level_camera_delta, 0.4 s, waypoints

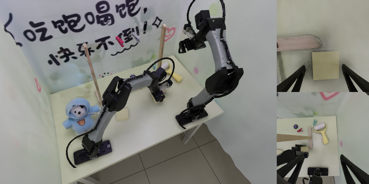R 281 576 716, -17 88 44, 94 0 35, 93. L 134 855 589, 31 94 15, 38 3 -92, 88. Camera 878, 0 81 58, 100 0 0

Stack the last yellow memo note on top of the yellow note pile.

R500500500 L497514496498500502501
